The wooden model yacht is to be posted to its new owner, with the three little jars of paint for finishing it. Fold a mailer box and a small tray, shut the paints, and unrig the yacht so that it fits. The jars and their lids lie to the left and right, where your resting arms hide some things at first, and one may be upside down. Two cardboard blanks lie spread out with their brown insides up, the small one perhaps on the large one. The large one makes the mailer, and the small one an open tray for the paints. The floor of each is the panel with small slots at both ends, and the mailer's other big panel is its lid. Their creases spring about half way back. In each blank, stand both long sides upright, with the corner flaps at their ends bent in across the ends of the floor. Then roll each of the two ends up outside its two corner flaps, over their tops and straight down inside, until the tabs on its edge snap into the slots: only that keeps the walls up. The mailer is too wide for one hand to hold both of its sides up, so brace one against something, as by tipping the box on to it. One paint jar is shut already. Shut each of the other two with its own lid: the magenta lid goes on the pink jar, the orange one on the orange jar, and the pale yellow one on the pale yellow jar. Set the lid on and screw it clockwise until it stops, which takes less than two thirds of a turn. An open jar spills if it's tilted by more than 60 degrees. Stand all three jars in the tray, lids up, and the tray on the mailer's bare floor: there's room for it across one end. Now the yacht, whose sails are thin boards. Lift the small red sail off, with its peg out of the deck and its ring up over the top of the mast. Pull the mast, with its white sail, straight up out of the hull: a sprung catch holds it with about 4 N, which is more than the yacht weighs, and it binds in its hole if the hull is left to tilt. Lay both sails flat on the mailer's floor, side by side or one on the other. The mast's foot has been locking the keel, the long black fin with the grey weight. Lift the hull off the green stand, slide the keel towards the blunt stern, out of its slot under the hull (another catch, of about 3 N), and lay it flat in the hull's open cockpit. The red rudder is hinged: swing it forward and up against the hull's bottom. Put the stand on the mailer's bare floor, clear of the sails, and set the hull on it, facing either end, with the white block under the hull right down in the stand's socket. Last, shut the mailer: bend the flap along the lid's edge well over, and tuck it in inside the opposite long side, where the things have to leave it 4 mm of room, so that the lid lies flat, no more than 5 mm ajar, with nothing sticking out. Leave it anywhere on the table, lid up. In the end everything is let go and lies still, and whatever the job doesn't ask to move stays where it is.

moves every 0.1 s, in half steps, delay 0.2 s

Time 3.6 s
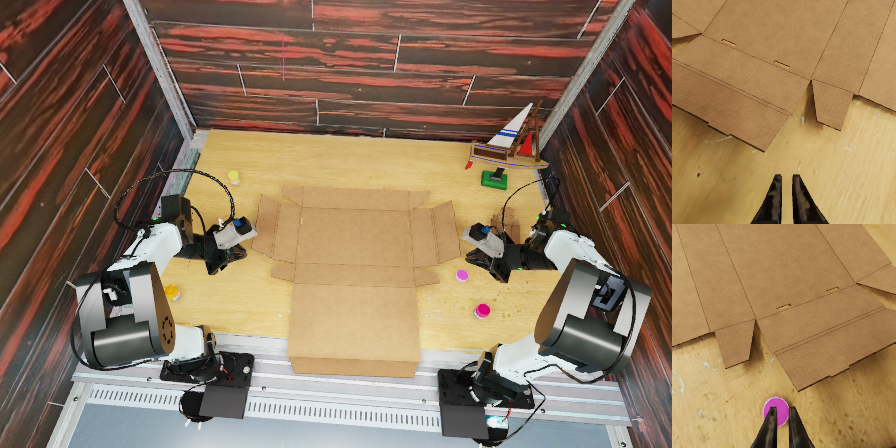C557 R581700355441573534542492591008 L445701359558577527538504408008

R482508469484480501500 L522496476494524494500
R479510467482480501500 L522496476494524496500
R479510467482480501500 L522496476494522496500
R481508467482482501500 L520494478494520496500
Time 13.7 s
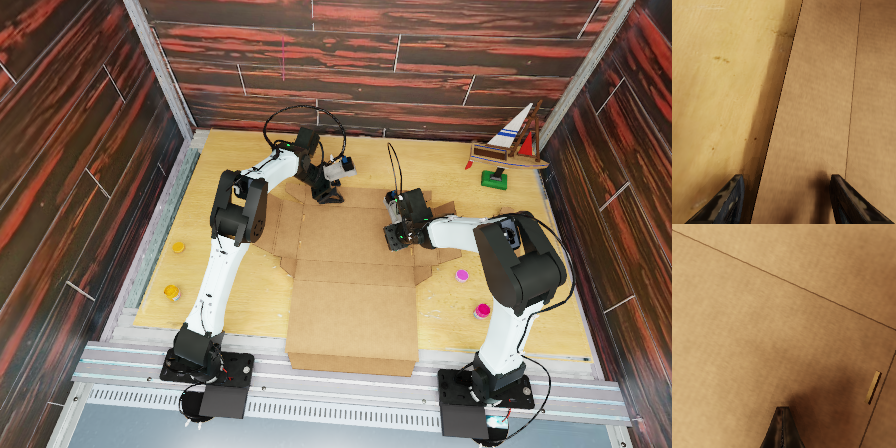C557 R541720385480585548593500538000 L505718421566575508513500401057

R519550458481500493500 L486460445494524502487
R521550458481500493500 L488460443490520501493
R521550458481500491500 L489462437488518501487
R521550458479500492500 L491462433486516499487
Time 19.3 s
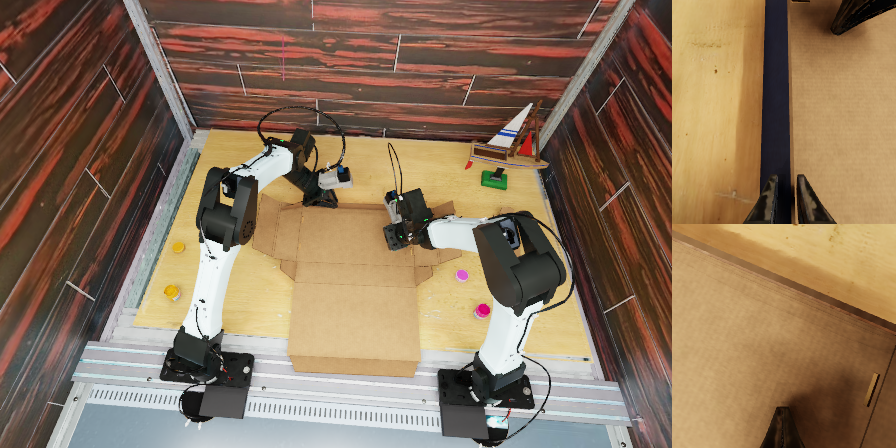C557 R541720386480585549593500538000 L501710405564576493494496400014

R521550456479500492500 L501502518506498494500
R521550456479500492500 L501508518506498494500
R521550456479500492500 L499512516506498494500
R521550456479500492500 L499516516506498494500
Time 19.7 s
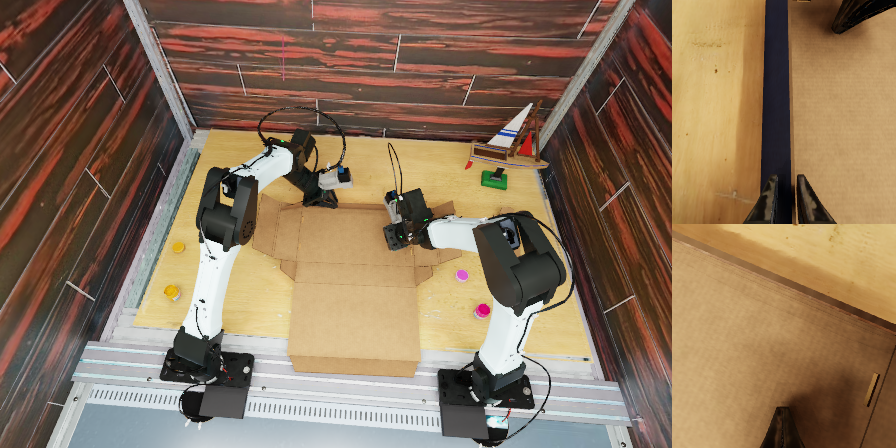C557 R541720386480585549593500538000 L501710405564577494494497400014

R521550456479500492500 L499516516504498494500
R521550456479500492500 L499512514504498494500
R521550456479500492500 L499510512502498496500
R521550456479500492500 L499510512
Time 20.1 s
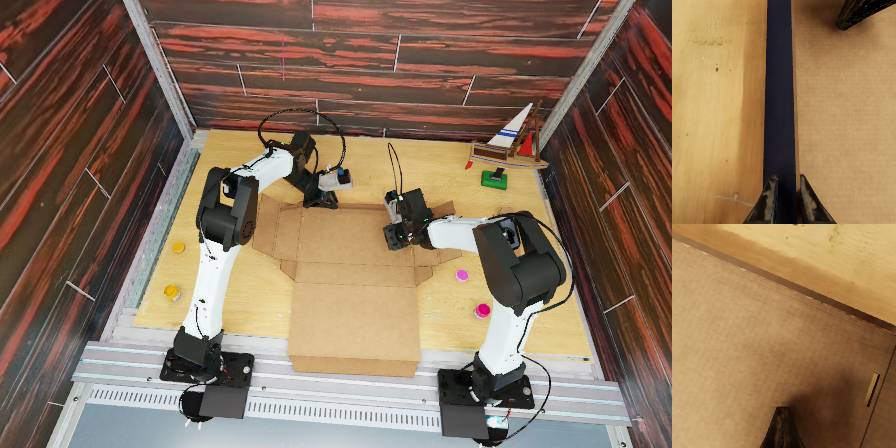C557 R541720386480585549593500538000 L501712405564576495494498400014

R521550456479500492500 L499508510
R521550456479500492500 L499506516502498496494
R521550456479500492500 L500504522502498496494
R521550456479500492500 L499504518500498496488
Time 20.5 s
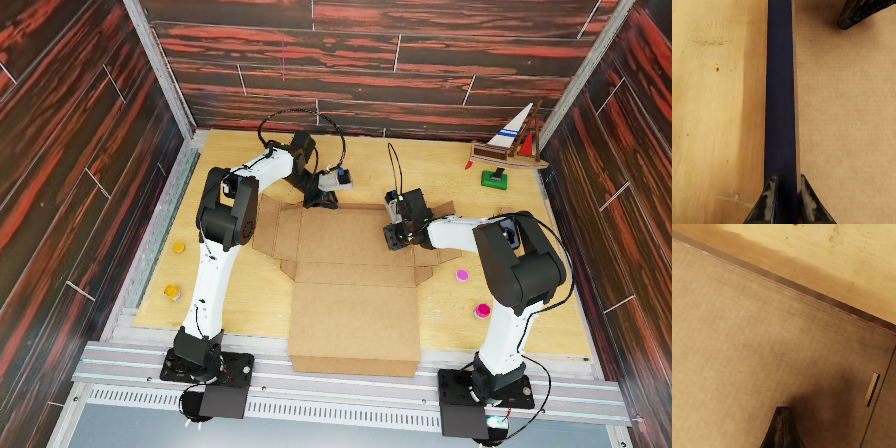C557 R541720386480585549593500538000 L501712406565576496494499400013

R521550456479500492500 L498508506494498496492
R521550456479500492500 L498510494488498495500
R521550456479500492500 L497510488486500495500
R521550456479500492500 L497510488486500495500
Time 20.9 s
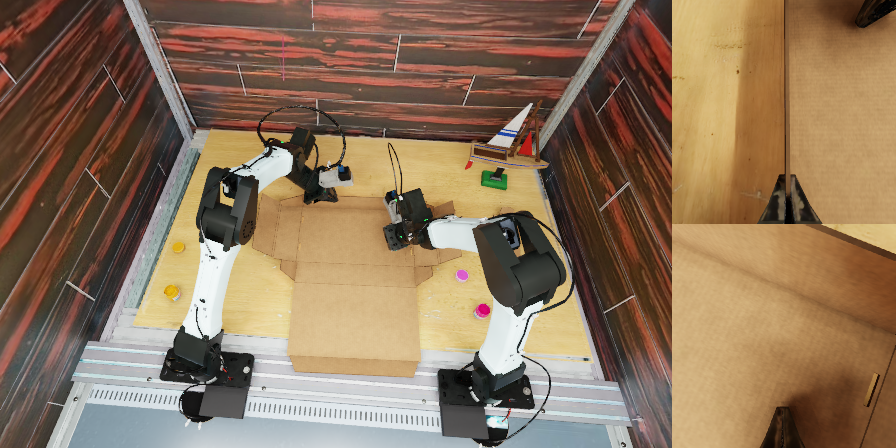C557 R541720386480585549593500538000 L502711410564577501495505400003

R521550456479500492500 L499510488486500495498
R521550456479500492500 L497510488486500495498
R521550456479500492500 L499510488488500495498
R523550456479500492500 L499510488488500495498
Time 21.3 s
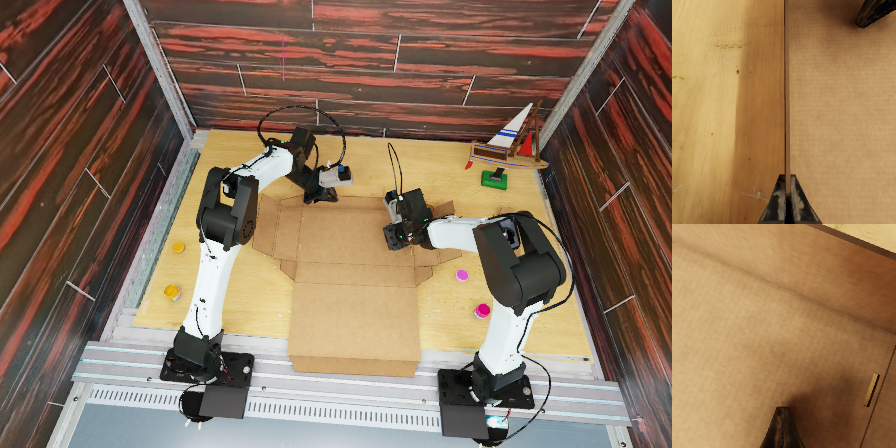C557 R541720386480585549593500538000 L502711410564577501495505400003

R521550456479500492500 L499510488490500495498
R521550456479500492500 L499510488490500495498
R521550456479500492500 L499510488490500495498
R521550456479500492500 L499510488490500495498
R521550456479500492500 L499510488490500495498
R517520457479500492500 L499510488490500495498
R511490459479500492500 L499510488490500495498
R509482461481500491500 L499510488490500495498
R507454465483500493500 L499510488490500495498
R500426474490500495500 L499510488490500495498
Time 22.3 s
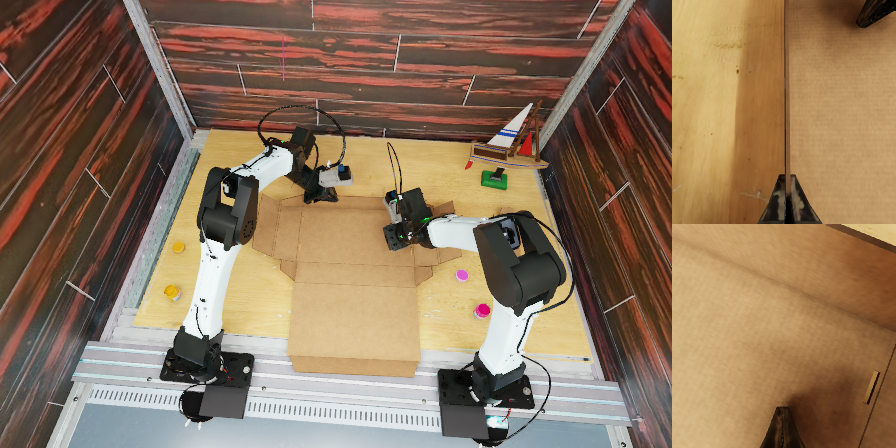C557 R541720385481587546593500538000 L502711410564577500495504400003

R495420486 L499510488490500495498
R490400499 L499510488490500495498
R490396499 L499510488490500495498
R494410496 L499510488490500495498
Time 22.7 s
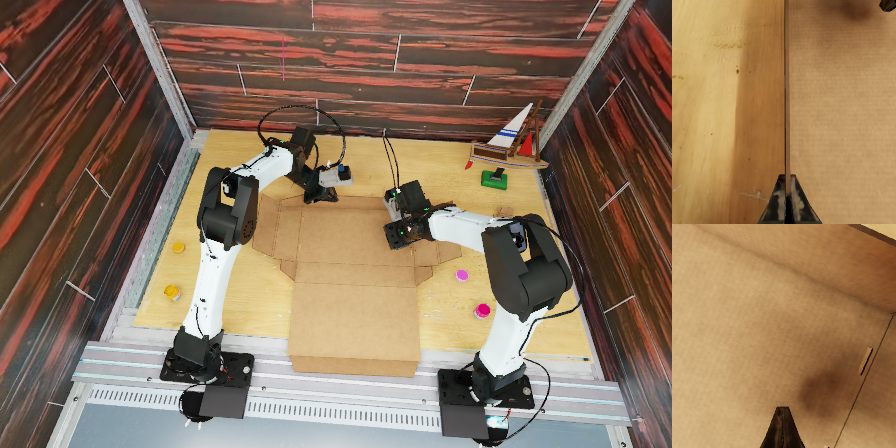C557 R541715381483590540593500538000 L502711410564577500495504400003

R504412470 L497480492506500496498
R513416441 L498452494522500496498
R524434418 L498436496530500498498
R531456405 L501420512540500497498
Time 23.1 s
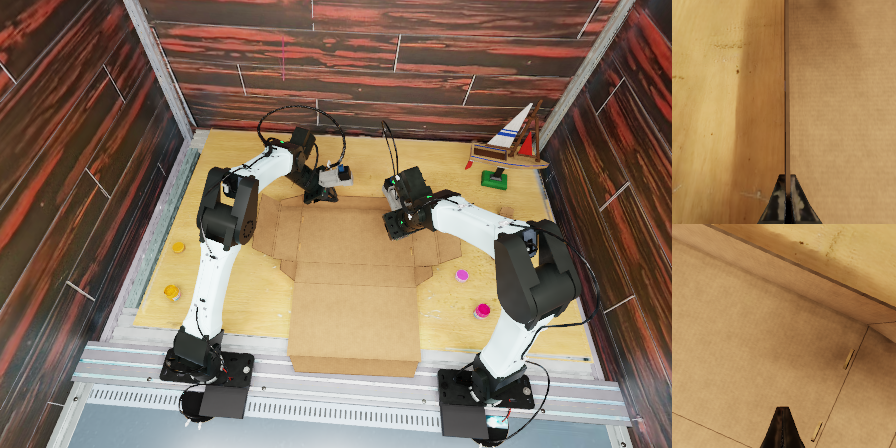C557 R540704381483590540593500538000 L501711409564576500495504400003

R538482401 L507404542556500496498
R530492425 L510402557560500495498
R529476460516502505500 L511382567574500492498
R531462486531500512500 L512366573586500491498
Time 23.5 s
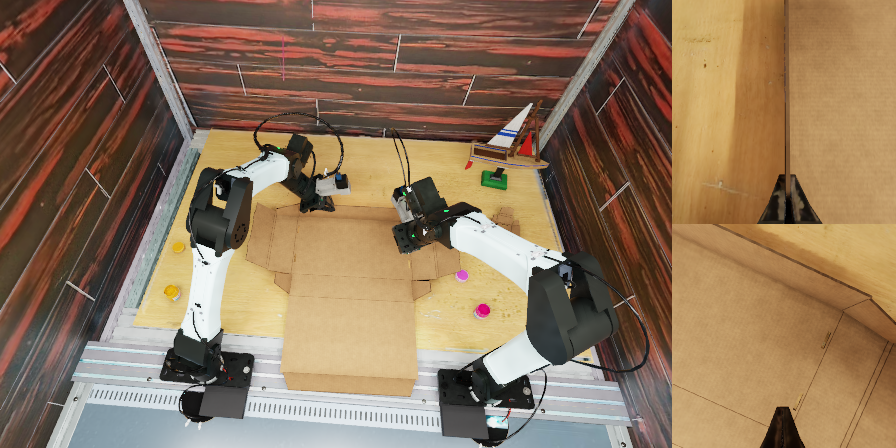C557 R544698367483590540592500538000 L499709400563578498495502400003

R526462496531500512500 L512374573579500490498
R525450510539500515500 L512364579585500489498
R523446518545498517500 L512358583591500489498
R519456513537496513500 L510374577581500490498
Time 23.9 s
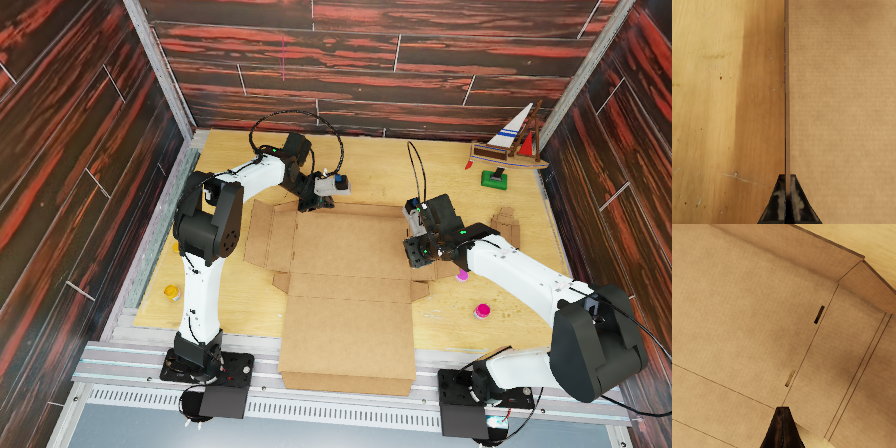C557 R548697361481587546593500537000 L499703399563577508494515401003

R519448515541496515500 L508360582589500489498
R506454520533494511500 L510374581579498490498
R517452513537494515500 L506366576585498487498
R509456513531494512500 L510372577579498488498
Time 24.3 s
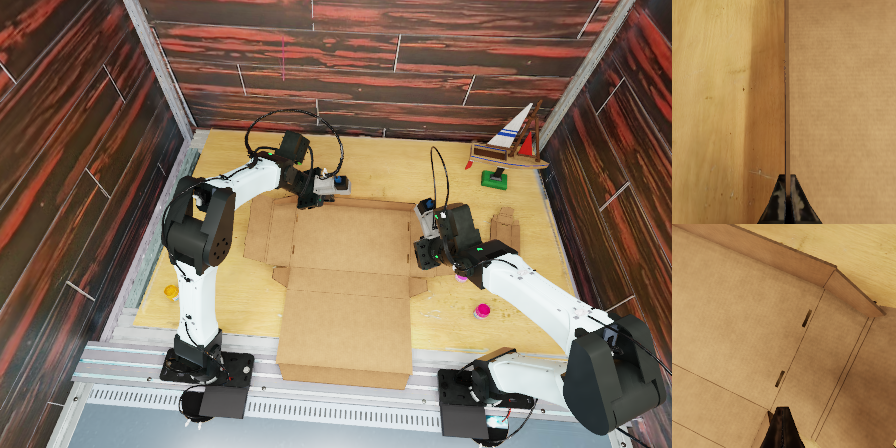C557 R553694362478578559594500535000 L499697400564575519492531405003

R517450509539494513500 L506360576587498487498
R507454510533492509500 L508364578579496488498
R503462510527494508500 L508372574571496488498
R509454511533494509500 L508358574579496488498
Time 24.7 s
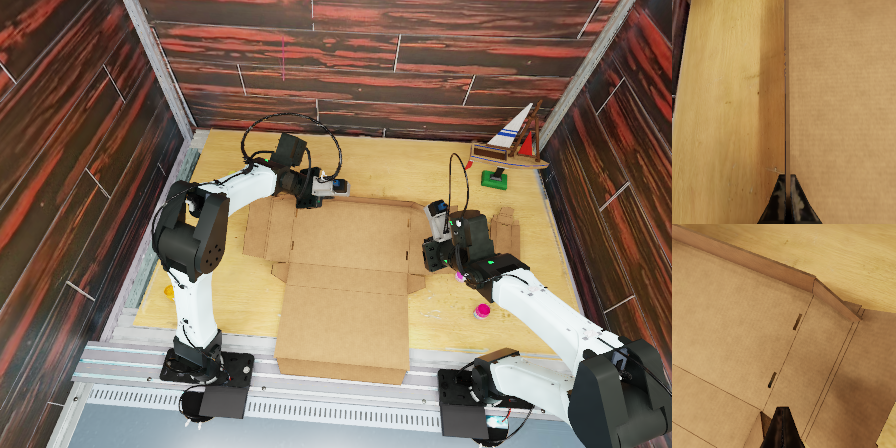C557 R556691362474570567594501535000 L499694400565571527491543410003

R507460510529494508500 L507366570575496488498
R506464506525494506500 L507370566569494489498
R509452507533492509500 L505360568579496488498
R509458507529494508500 L505366566575494486498
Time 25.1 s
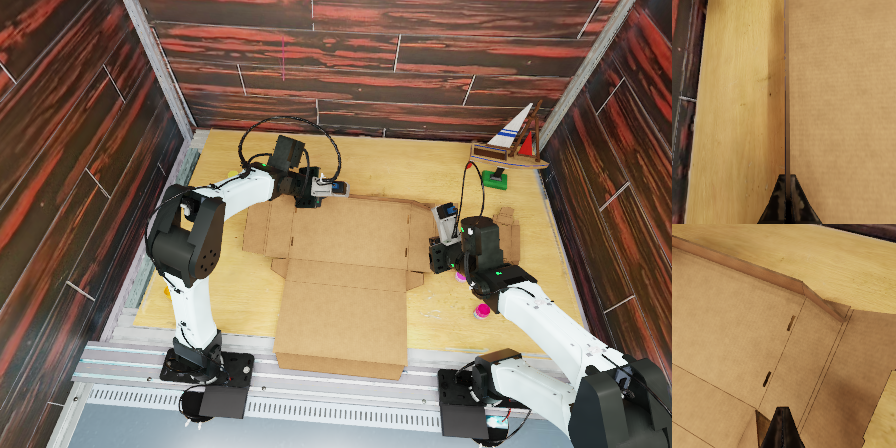C557 R558690362472563572594501535000 L499692401565568534490552415003

R506464504525496506500 L503368564569494487498
R494464506520494504500 L507370566563494487498
R506458506531494508500 L505358566575494486498
R508462503529494506500 L505362562573494486498
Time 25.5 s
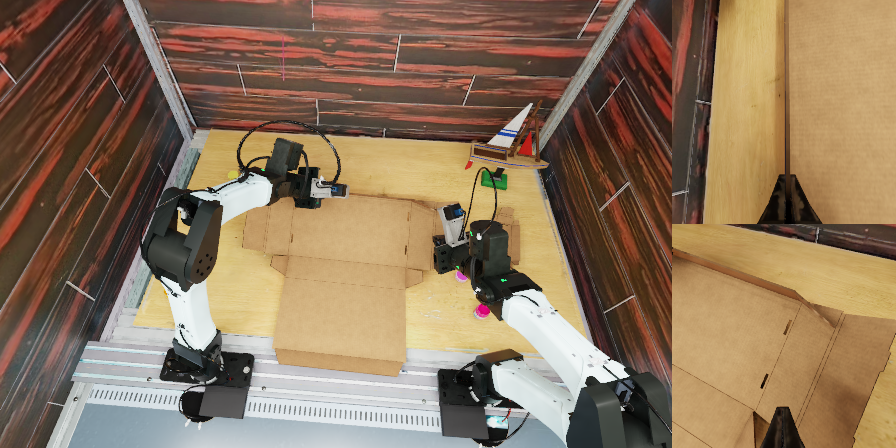C557 R559688363470557576593502536000 L499691402566565538490558419003

R506462504524494504500 L505364560569494487498
R496462506520494502500 L505364562563494487498
R494466506516494503500 L505368562559494487498
R510458503529496506500 L501360560573494486498
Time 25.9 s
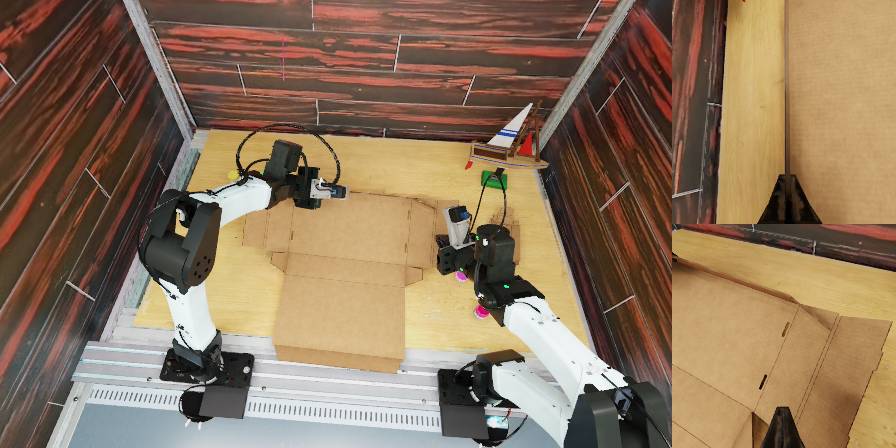C557 R561687363468552579593502536000 L499689402567561542489564424003

R510460503529496506500 L500362558573494484498
R520454500537496509500 L500360554583494484498
R520448502543494513500 L502366552587496483498
R530444500549494514500 L500368548593496483498
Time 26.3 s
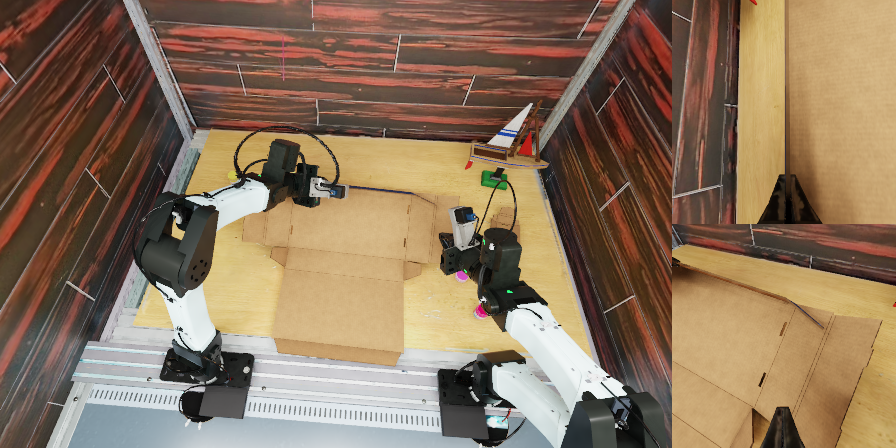C557 R563684363467545583593502536000 L498686404567556548490572431003

R516448501541494511500 L501368542599496482498
R498448502533490506500 L501364536603496482498
R488454503522490502500 L502362528605496480498
R490466501516494503500 L500360524607496480498
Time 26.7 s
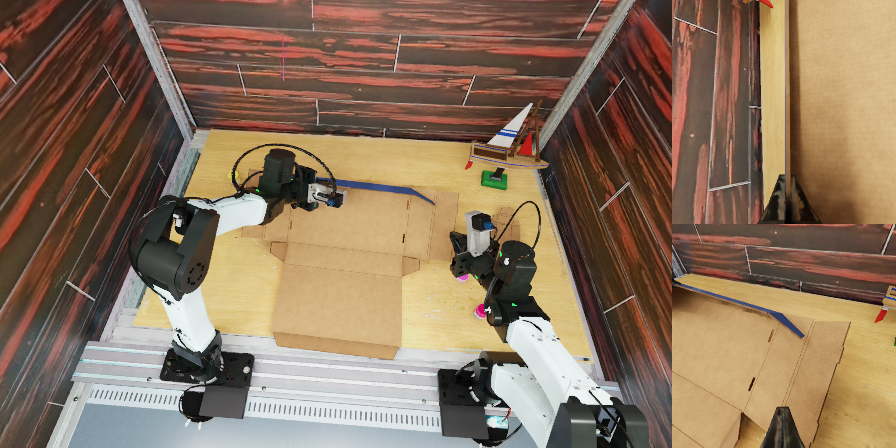C557 R568682363466531589594502535000 L498685404569544558490584447003

R494476498512496501500 L498366528593494481498
R496480498510498501500 L496376530575490484498
R498486498506498502500 L494388531559490485498
R498496498 L492400527549490488498
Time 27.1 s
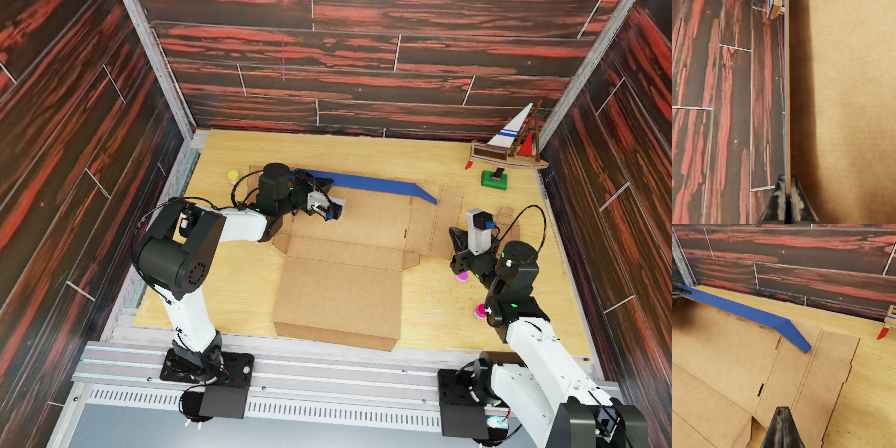C557 R567678364463524590593500538000 L499681403572525564492595471003

L494410523543492487498
L494414521539492487498
L492424495537492487498
L492434469533494487498
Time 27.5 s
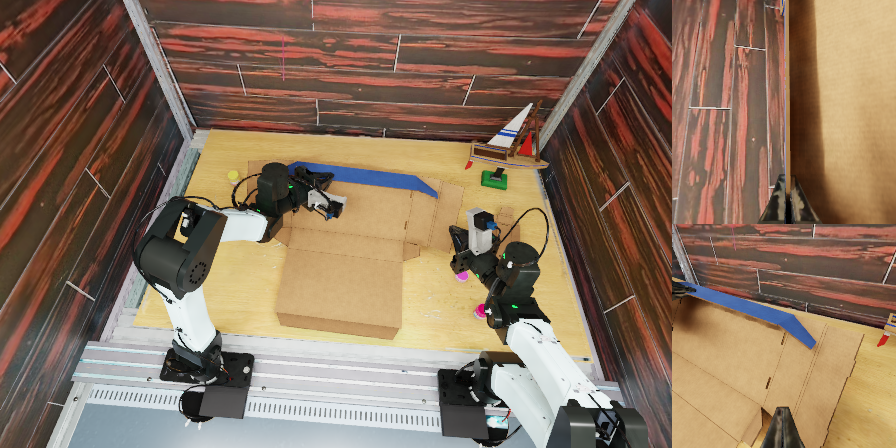C557 R566677363462522590592500539000 L499677405571519567493598480003

L494444442529498490498
L499444434527500490498
L504446448523504490498
L506454453521506492498
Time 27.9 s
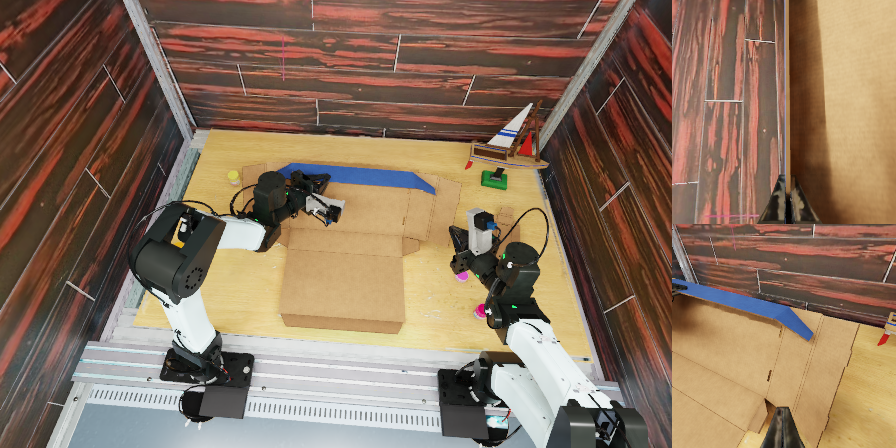C557 R566677363462522590592500539000 L496676401568513572495599487003

L507460457519506492498
L506462453519506492498
L509462455517508493498
L509464465515508493498
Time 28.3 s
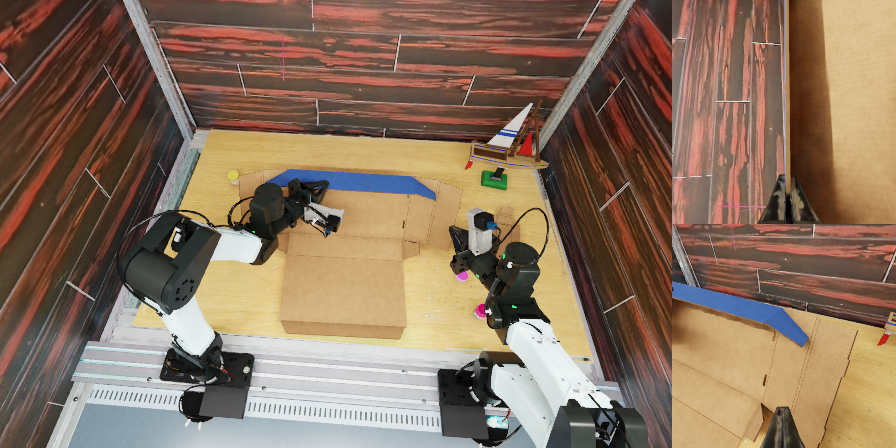C557 R566677363462522590592500539000 L495675395567510574496599491003

L510470475513508493498
L510476479513508493498
L511482481512508493498
L513488481512508493498
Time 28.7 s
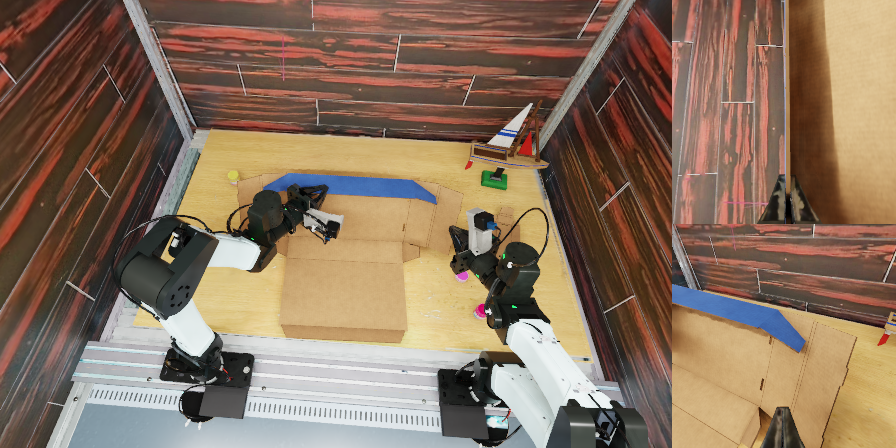C557 R566677363462522590592500539000 L495674392567508574496600493003

L513492483512508495498
L513492485510508495498
L513490487510508495498
L513488487508508495498
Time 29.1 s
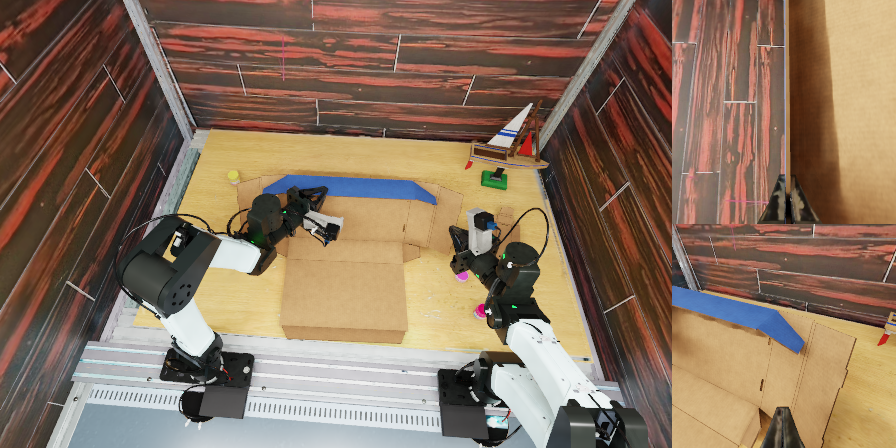C557 R566677363462522590592500539000 L495675391567506574497600495003

L513488487508508495498
L513486485508508495498
L513486487508508495498
L511486489506508498498
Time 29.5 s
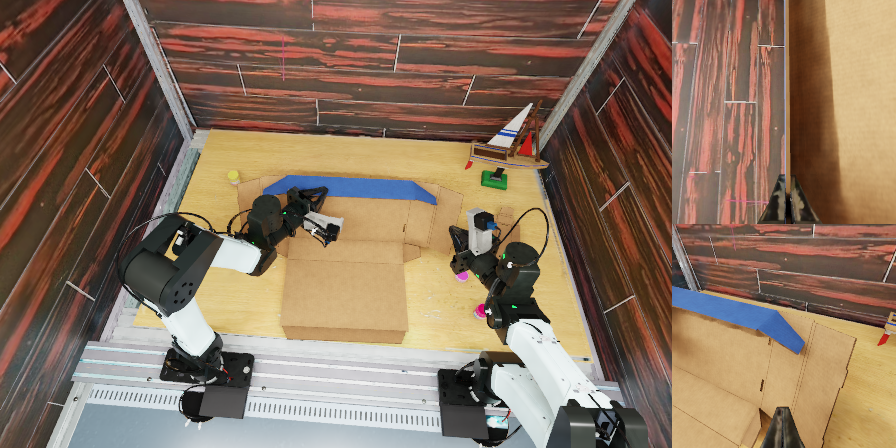C557 R566677363462522590592500539000 L495675391567506574497600495003

L507488491506506498498
L506488494504506498498
L504490496504504498498
L502490498
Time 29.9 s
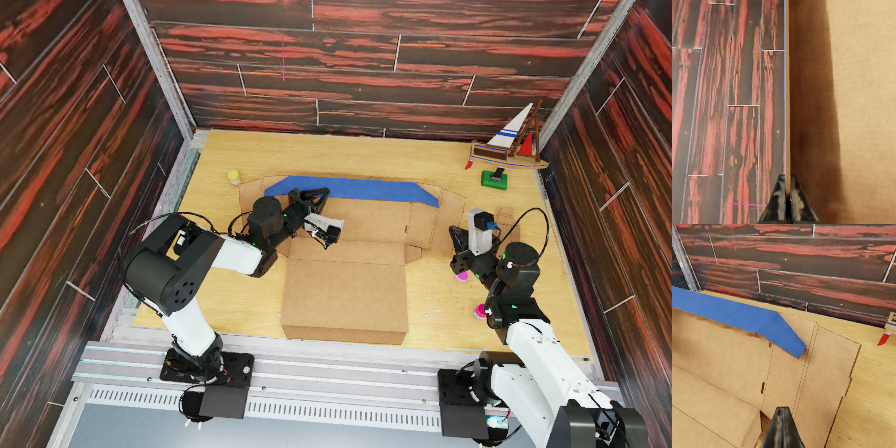C557 R566677363462522590592500539000 L496675390568504573497600497003

L500492500
L500494502
L498494502
L498494502
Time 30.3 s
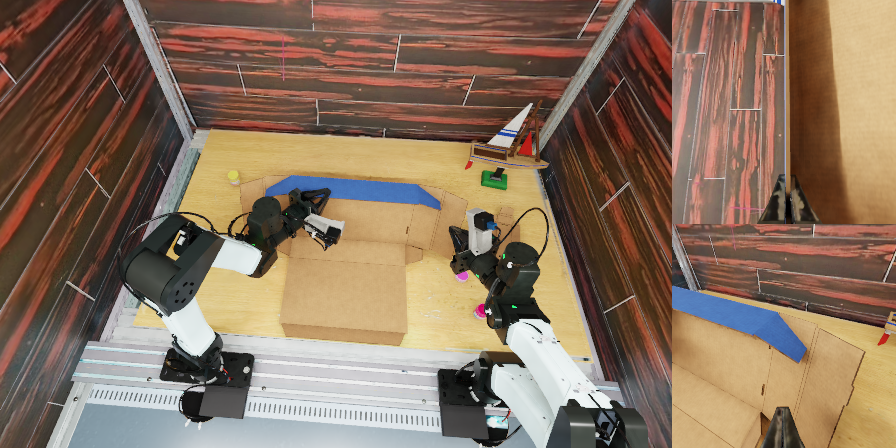C557 R566677363462522590592500539000 L497674389570503572498600498003

L498496502
L498496502
L498496502
L498496502
L498496502
L498496502
L498496502
L498496502
L498496502
L498496502
R478480504494500500500 L500496500
R457460509490500501500 L500498500
R449448512490502501500
R471458542494506500500 L499498482496500500498
R495492569494510500500 L497498464490500499498
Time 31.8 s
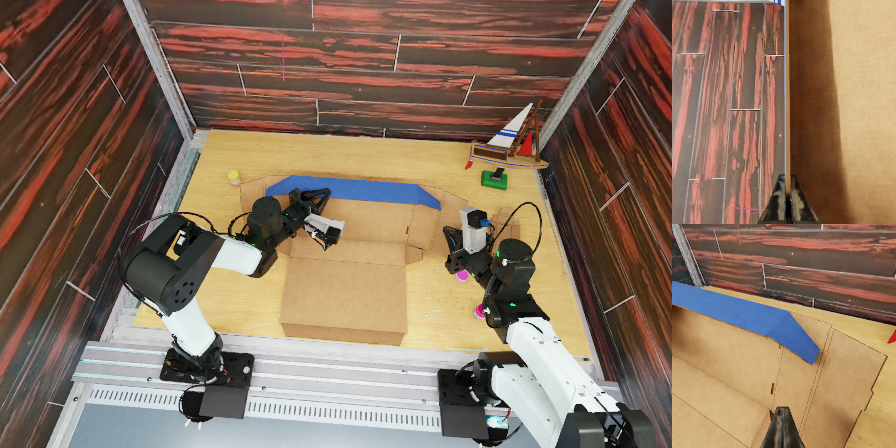C557 R561675363460525588591501541000 L497674389570503571498600498003

R507506560494510500500 L496498448486500501498
R505498540500508500500 L496502442482500501498
R499486518510506501500 L496512444476498502498
R493496515516504503500 L494522446472498504498
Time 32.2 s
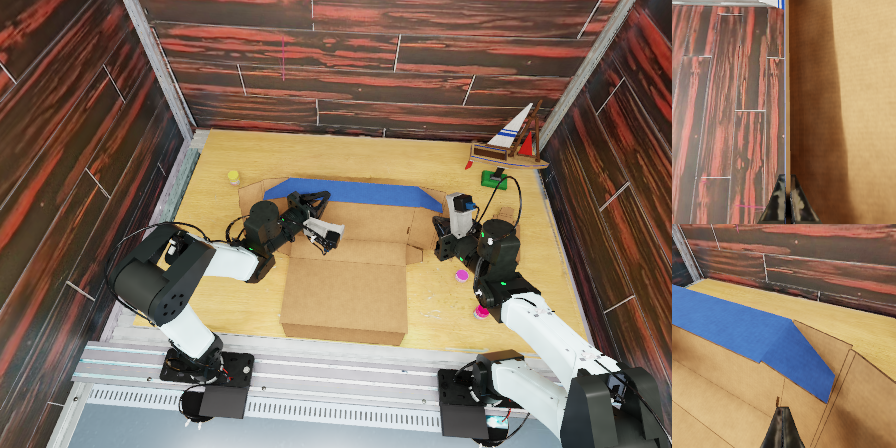C557 R558677370461534586592504540000 L497671384570502571499600498003

R483520513512502503500 L493540462472498506498
R475538510508502503500 L494558474471498508498
R461522511510502503500 L493572487471498512498
R451502514514504503500 L493584488467498515498
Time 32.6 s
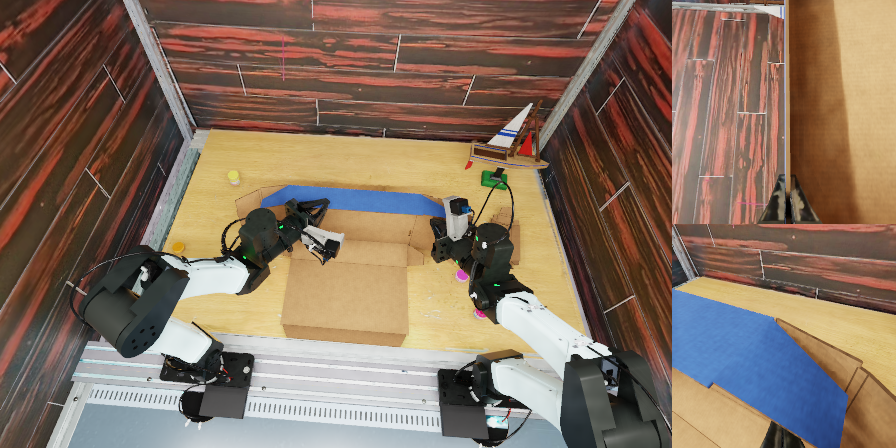C557 R556682370462533586592503539000 L496668377570505571499600495003

R467484517516506505500 L491594487465498517498
R489478517514508505500 L491602485463498519498
R517478487512508505500 L491596485465498519498
R531484458510506503500 L491590487469498518498
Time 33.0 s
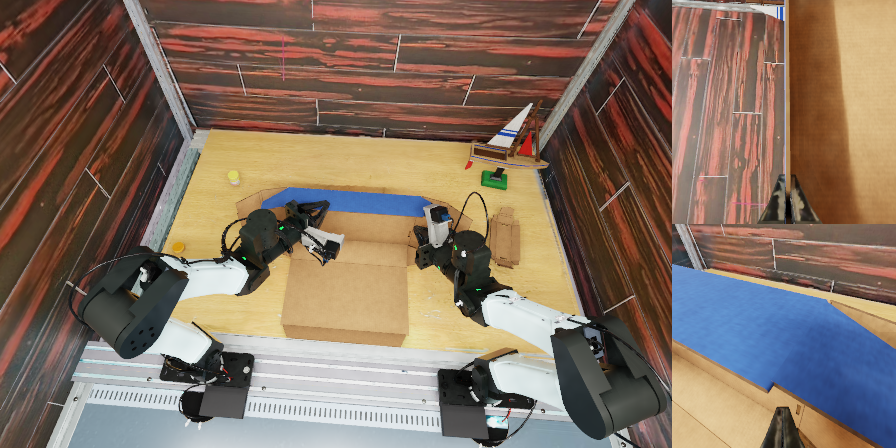C557 R549687370460533586591503541000 L496670376570507571499600492003

R527488454506504504500 L491586487471498518498
R530490450 L491584489471500518498
R532504441 L491582489473500518498
R528514448 L491582489473500518498
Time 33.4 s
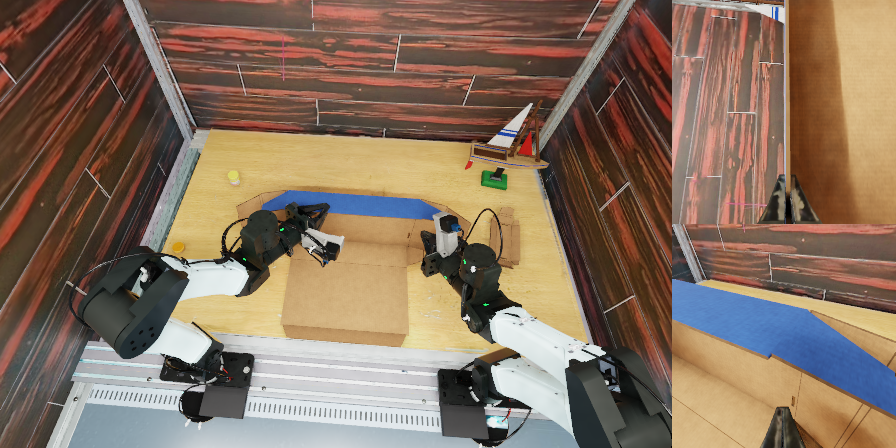C557 R552684364462526589592502539000 L496672376570509571498599489003

R541524465494488498500 L491576491475498516498
R557532484490474499500 L491566493479498516498
R545538488490474497500 L491566493479500516498
R519524481496460498500 L493562492479500516498
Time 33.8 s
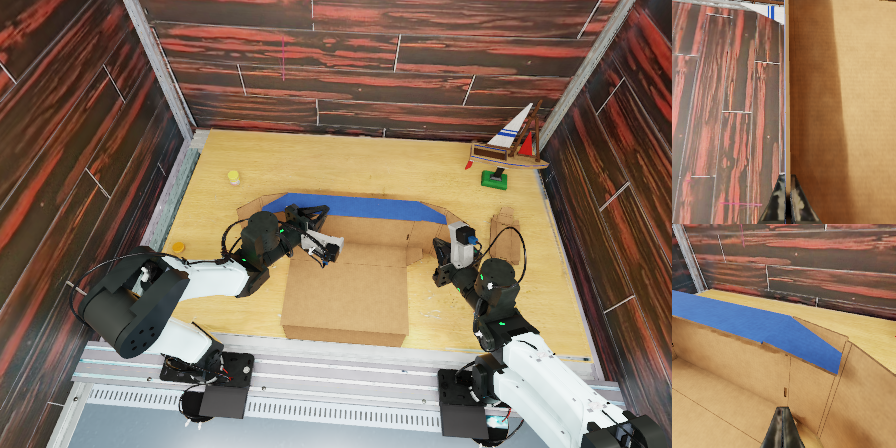C557 R560682358464523590593502537000 L496673375570511571498599487003

R496512476500450500500 L493562492479500516498
R517508481502456500500 L493562492479500516498
R503494484506462500500 L493562492479500516498
R493482488512462499500 L493560492481500515498
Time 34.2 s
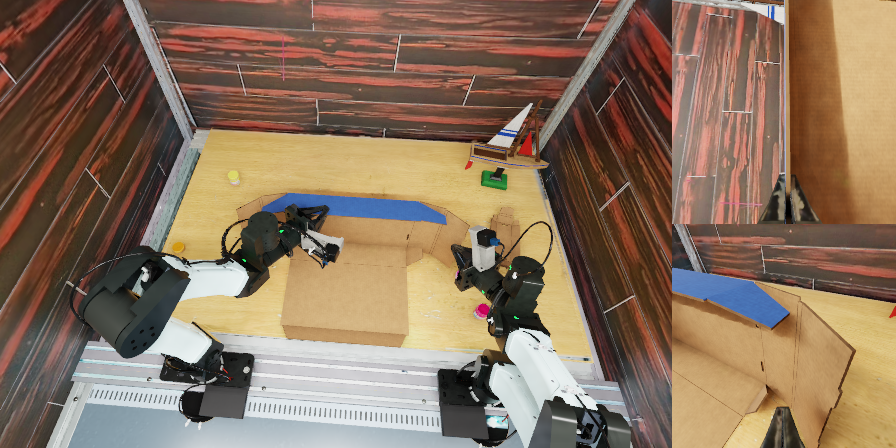C557 R571688357457529586590506543000 L496673375570511571498599487003

R497478490512468499500 L493562492479500516498
R508480495512474499500 L493560492479500516498
R510484495510476499500 L493560492479500516498
R506490496508478499500 L491562493479500516498
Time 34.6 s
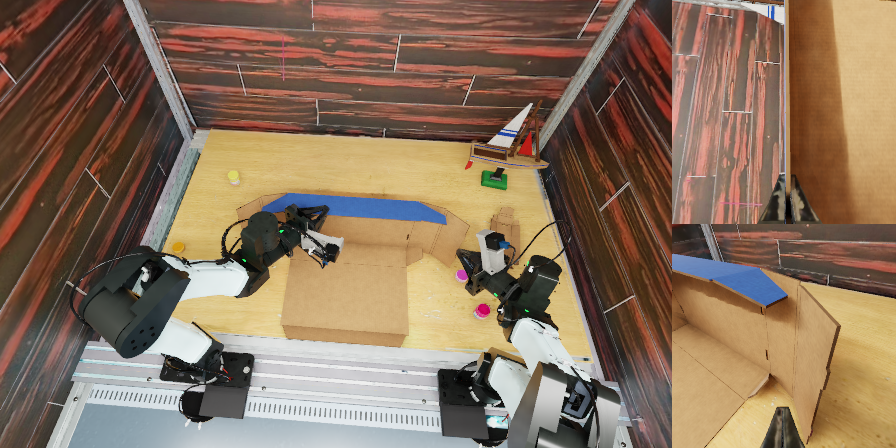C557 R573689355447528580584506553000 L496673375570511571498599487003

R506488496506480500500 L491562493479500516498
R506488496506480500500 L493562492479500516498
R508486495508482499500 L493560492479500516498
R504492496506484500500 L493562492479500516498
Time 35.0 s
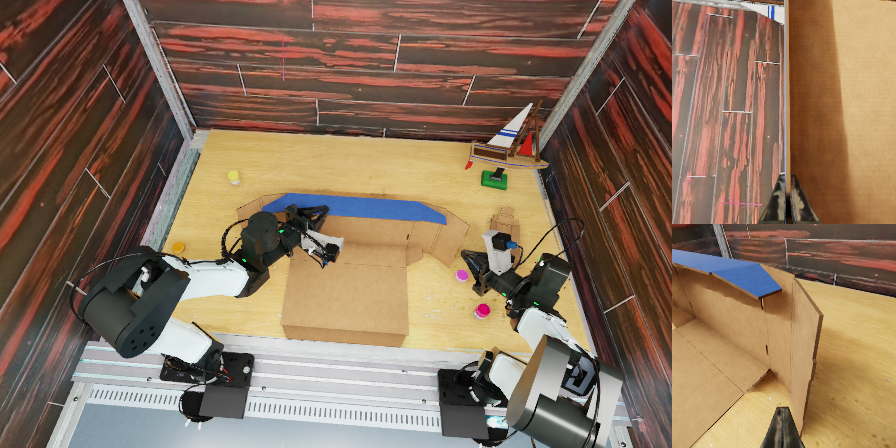C557 R576690355442528577581507558000 L496673375570511571498599487003

R498492494504488502500 L493562492479500516498
R494490496504490502500 L493560492479500516498
R496488498504492502500 L493560492479500516498
R498488500504494502500 L491562493479500516498
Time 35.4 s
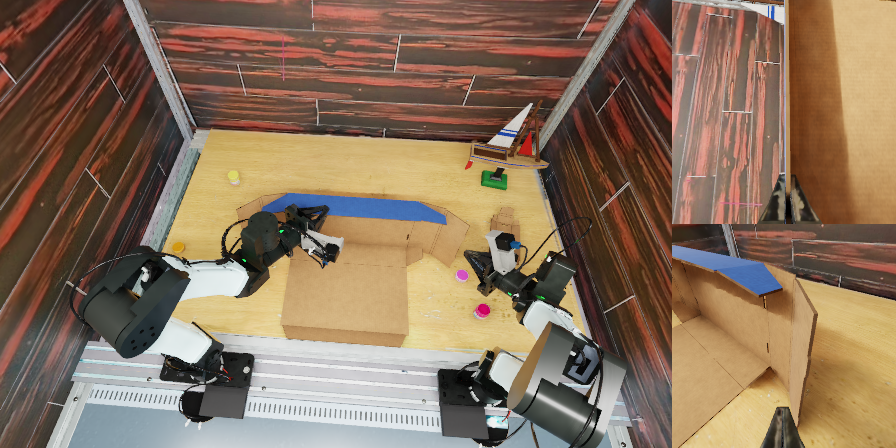C557 R577690355439528574578506562000 L496673375570511571498599487003

R498488500504494502500 L493562492479500516498
R498490500 L493562492479500516498
R498494500 L493560492479500516498
L493560492479500516498
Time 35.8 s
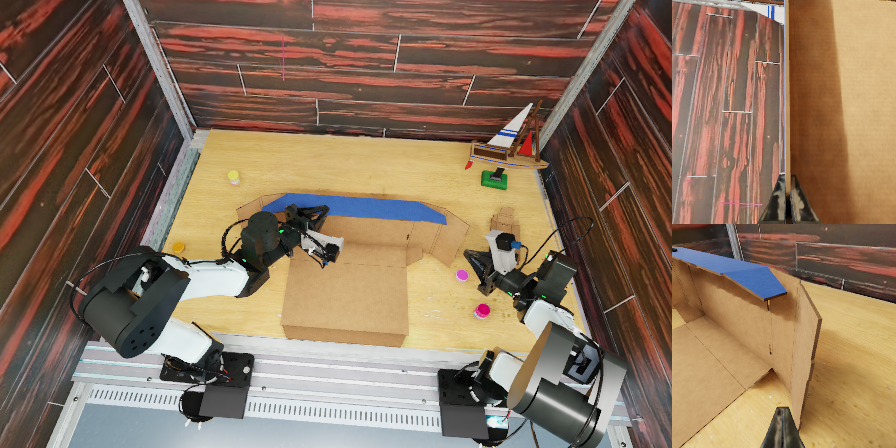C557 R576689355438526573577505564000 L496673375570511571498599487003

L493562492479500516498
L493560492479500516498
L493560492479500516498
R481472510498514498500 L493560492479500516498
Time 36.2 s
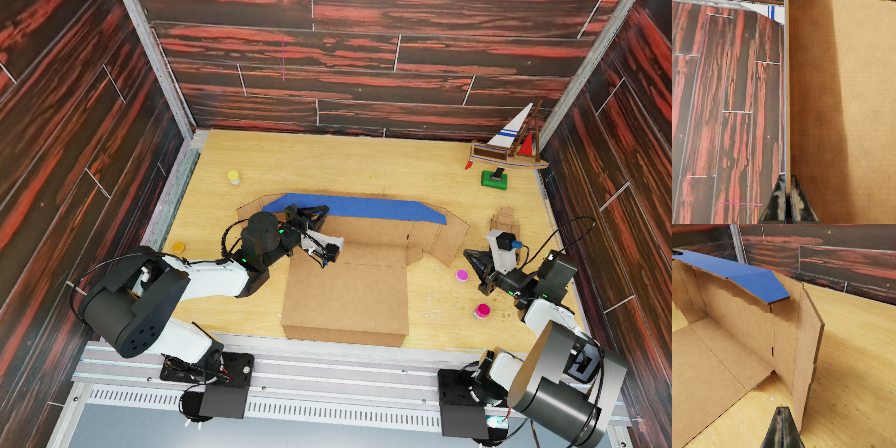C557 R576689354436526573576505565000 L496673375570511571498599487003

R461444517498526498500 L493560492479500516498
R446420522498538496500 L493560492479500516498
R452424528492550501500 L491562493479500516498
R469440537483560507500 L493560492479500516498
R482442548481566508500 L493560492479500516498
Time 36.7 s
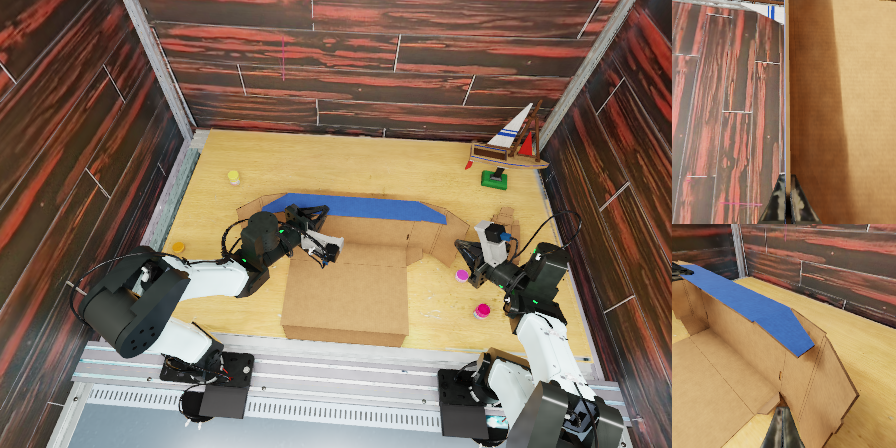C557 R566677355440524576578497563000 L496673375570511571498599487003

R503470562482558505500 L493562492479500516498
R518492575488548505500 L493560492479500516498
R535518586492540503500 L493560492479500516498
R525516584500528502500 L493562492479500516498
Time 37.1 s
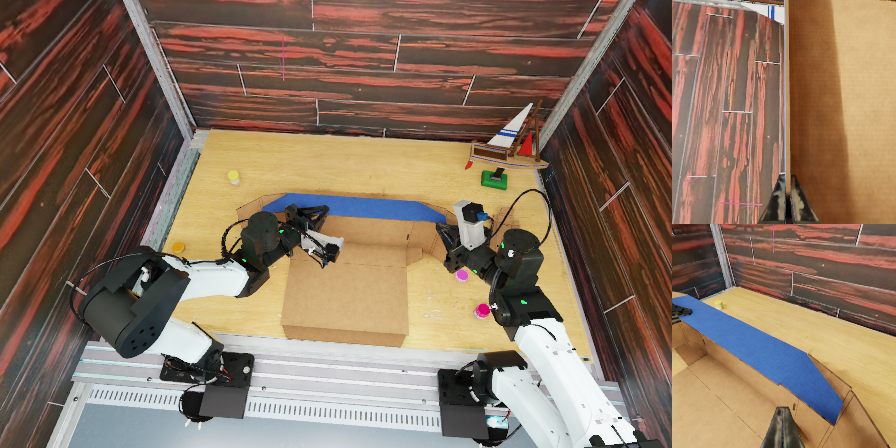C557 R556667360451528582586501551000 L496673375570511571498599487003

R515484559512518503500 L493562492479500516498
R509458537518512505500 L493560492479500516498
R502464520522510504500 L493560492481500515498
R497488514518508505500 L493560492481500515498
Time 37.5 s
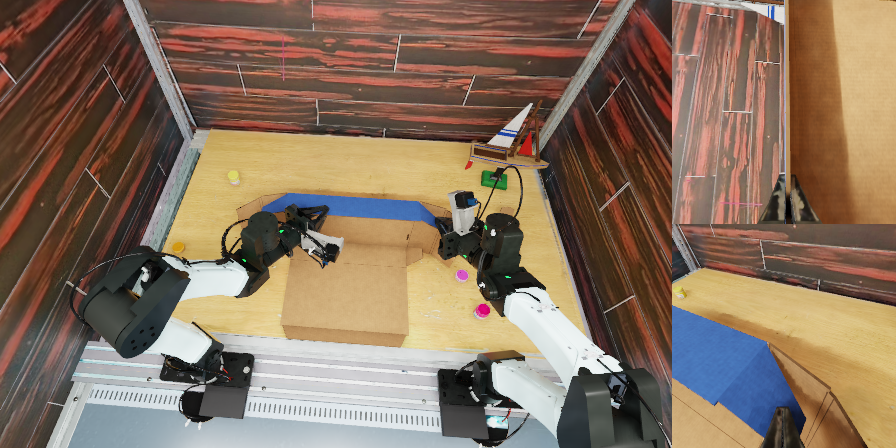C557 R559677370461539584591505540000 L496673375570511571498599487003

R493514511514508503500 L493560492481500515498
R490538505508508503500 L493560492479500516498
R484536503508508503500 L493560492479500516498
R478526506510508503500 L493560492481500515498
